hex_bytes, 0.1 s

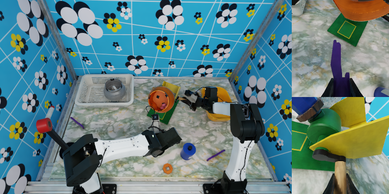R 254 814 631, -72 46 52, 42 -31 85, 18. L 72 753 369, 8 72 69, 99 -14 4, 27. Camera 876, 2 78 62, 100 -2 0

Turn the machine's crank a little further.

800800800800800800E797897F38558058CE83AFFF
